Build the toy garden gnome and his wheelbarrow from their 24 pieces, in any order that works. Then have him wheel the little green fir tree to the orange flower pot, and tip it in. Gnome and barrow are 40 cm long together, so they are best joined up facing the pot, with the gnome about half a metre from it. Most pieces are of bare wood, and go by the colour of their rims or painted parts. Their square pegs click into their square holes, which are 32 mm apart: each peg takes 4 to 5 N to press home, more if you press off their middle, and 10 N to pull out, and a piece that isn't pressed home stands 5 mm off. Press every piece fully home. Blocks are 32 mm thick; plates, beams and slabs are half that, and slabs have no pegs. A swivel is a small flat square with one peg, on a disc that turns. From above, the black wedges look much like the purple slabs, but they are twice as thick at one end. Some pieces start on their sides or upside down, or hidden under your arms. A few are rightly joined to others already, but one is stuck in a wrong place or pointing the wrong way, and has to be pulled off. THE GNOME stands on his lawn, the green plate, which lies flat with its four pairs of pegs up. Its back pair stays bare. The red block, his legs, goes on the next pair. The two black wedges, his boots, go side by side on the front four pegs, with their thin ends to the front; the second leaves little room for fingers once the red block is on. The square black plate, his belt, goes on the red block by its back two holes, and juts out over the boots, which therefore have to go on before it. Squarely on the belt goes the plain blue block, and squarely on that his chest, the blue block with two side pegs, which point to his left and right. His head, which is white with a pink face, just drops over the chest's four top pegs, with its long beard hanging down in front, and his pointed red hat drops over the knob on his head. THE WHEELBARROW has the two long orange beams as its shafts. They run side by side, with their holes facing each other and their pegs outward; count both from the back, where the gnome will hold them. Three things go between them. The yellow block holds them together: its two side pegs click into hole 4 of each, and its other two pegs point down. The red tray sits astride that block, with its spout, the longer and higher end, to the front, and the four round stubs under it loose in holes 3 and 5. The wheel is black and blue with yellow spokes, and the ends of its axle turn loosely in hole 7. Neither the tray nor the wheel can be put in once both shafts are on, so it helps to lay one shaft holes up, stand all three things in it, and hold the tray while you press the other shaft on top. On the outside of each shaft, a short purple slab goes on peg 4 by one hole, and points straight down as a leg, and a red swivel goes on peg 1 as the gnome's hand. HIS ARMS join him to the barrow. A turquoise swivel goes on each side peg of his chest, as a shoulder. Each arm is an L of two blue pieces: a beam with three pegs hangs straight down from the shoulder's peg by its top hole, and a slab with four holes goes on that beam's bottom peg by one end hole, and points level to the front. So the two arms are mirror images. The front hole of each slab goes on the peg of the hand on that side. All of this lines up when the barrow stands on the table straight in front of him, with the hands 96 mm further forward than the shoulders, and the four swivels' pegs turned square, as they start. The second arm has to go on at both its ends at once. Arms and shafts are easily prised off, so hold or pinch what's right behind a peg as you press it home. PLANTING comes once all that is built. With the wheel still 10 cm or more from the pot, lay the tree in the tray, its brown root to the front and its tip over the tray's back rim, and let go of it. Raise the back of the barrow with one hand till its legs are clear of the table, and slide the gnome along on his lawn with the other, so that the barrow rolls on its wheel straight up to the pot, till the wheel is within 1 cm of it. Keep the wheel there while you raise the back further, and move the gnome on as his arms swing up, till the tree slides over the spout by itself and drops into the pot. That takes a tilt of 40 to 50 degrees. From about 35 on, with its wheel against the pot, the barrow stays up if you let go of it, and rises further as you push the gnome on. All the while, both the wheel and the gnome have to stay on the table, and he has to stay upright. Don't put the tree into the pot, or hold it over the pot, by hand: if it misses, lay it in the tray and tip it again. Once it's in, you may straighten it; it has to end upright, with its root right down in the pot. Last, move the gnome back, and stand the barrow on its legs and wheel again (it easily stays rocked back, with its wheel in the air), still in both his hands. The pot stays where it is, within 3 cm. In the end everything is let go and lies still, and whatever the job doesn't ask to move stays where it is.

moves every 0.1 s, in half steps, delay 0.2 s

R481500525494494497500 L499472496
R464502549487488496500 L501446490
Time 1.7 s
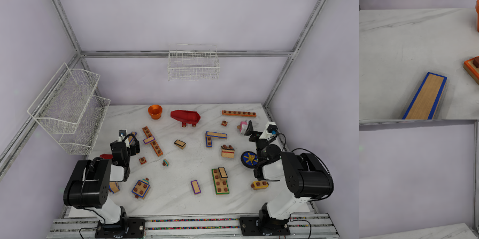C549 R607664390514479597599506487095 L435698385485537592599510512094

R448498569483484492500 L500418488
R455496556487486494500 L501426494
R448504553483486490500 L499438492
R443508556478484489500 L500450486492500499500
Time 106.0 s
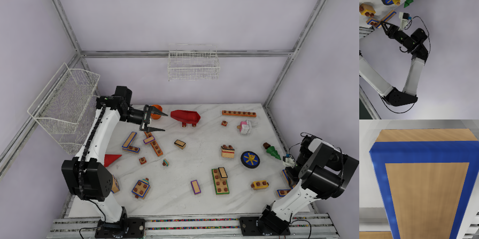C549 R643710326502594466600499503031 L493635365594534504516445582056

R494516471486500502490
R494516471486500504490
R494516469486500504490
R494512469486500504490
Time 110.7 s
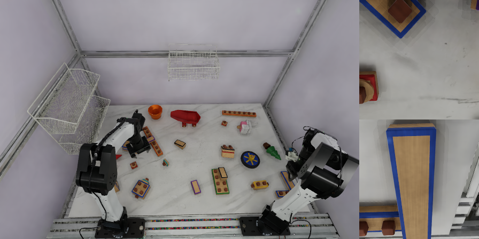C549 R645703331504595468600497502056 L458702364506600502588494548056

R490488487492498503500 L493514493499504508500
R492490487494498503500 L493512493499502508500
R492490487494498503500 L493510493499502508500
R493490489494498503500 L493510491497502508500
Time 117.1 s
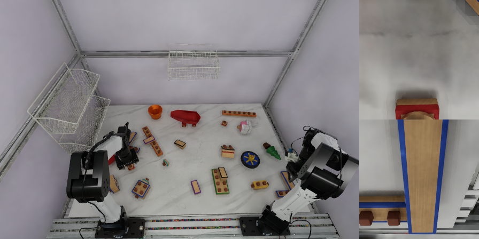C549 R644701329502594466600499503056 L442714355502600504590497544056

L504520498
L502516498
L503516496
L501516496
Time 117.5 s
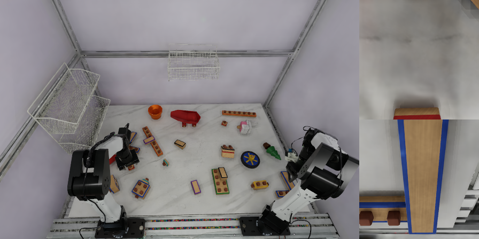C549 R644701329502594466600499503056 L442716355502600504590497544056

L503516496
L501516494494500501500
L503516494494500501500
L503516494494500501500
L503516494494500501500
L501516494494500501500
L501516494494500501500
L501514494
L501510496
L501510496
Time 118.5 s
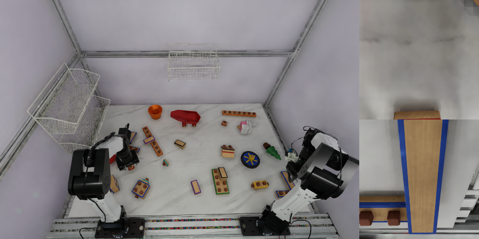C549 R644701329502594466600499503056 L442717355502600504590497544056

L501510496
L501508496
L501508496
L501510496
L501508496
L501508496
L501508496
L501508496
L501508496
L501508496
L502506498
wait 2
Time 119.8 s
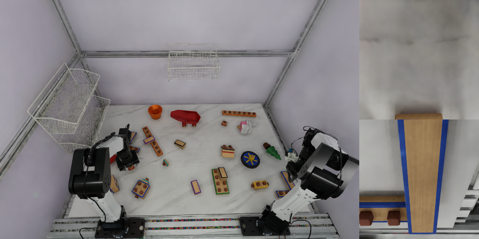C549 R644701329502594466600499503056 L442718355501600502590498544056

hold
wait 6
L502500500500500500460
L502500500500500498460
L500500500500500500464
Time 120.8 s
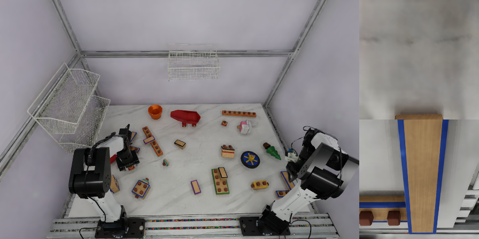C549 R644701329502594466600499503056 L442718355501600502590498543046

L498500498500500500471
L498500498500498500471
L498500500500500500471
hold
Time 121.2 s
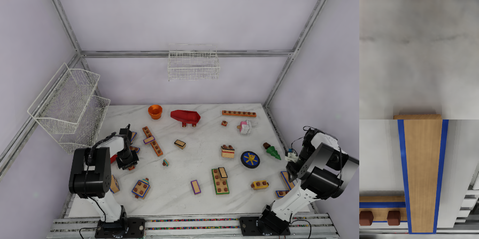C549 R644701329502594466600499503056 L443718355501600502590498543030

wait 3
L500486500
L502472502
L507448507
L512426517
L533426536
L550434544504496499490
L560448545502494500490
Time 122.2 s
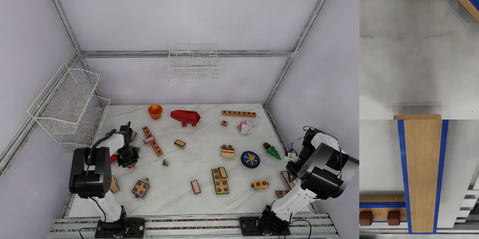C549 R644701329502594466600499503056 L444713357501600501591498542030

L564466540498490498490
L565478536494490499490
L567478534496490499490
L573478533496490499490
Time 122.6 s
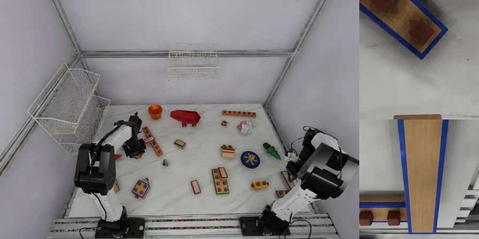C549 R644701329502594466600499503056 L454706366501600504591497542030

L574478529498488498490
L570482525498488498490
L548486514498490498490
L539492509496490501490
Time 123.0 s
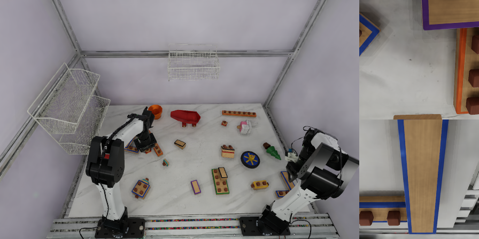C549 R644701329502594466600499503056 L466704372501600504590497543030

L535496506496492501490
L537498507498494500490
L533498506
L523496505
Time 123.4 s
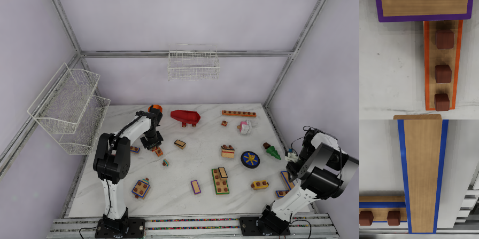C549 R644701329502594466600499503056 L473704374501600503589498546030

L515498506
L509502505
L509506505
L511510507500496498490
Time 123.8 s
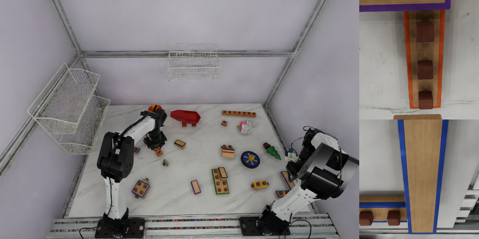C549 R644701329502594466600499503056 L477705375501600502588498547030

L511512509
L511508509
L509502507
L509496505
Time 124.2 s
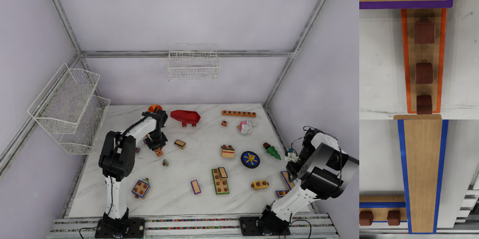C549 R644701329502594466600499503056 L478707375501600501588499547030

L506496503
L506496503
L506496503
L506496503
L506496503
L506496503
L504496503
L504496503
L504496503
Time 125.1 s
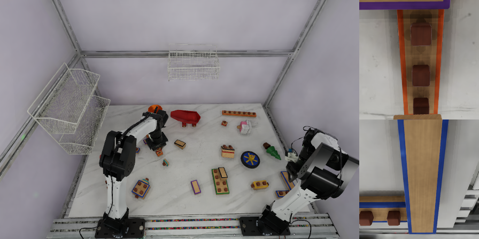C549 R644701329502594466600499503056 L478708375501600502588499548030

L504496503
L504496503
L504496503
L504496503
L502496504
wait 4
